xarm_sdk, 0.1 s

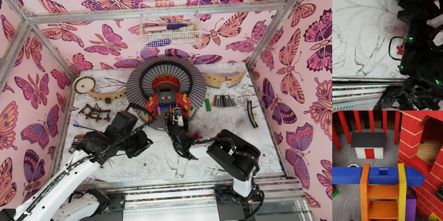R 381 -56 64, 93 3 -37, 3 -100 1, 58. L 204 73 215, 15 -54 -82, 48 -69 54, 15. Camera 25 7 869, 44 -2 -90, -6 -100 -1
right.set_servo_cartesian([380.5, -56.3, 63.5, 178.8, -68.1, 3.1])
right.set_gripper_position(538)
left.set_servo_cartesian([204.2, 72.7, 215.3, 146.7, 9.1, 29.2])
left.set_gripper_position(135)

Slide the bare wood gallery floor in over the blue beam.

right.set_servo_cartesian([367.7, -58.2, 71.0, 180.6, -68.4, 1.7])
right.set_gripper_position(533)
left.set_servo_cartesian([204.2, 72.7, 215.3, 146.8, 9.1, 29.2])
left.set_gripper_position(128)
